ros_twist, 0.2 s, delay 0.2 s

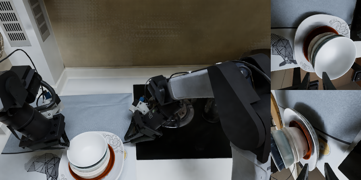R 281 6 59, -21 71 -67, 16 -65 -74, 28. L 218 188 134, 14 -29 -95, 5 -95 29, 24. Camera -64 -11 569, 75 0 -66, -2 -100 -2

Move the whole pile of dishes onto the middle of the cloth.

right_twist: {linear: {x: 0.000, y: 0.000, z: 0.000}, angular: {x: 0.00, y: 0.00, z: 0.00}}
right_gripper: {position: 0.028}
left_twist: {linear: {x: -0.091, y: 0.092, z: -0.168}, angular: {x: -0.82, y: -0.04, z: 0.49}}
left_gripper: {position: 0.028}
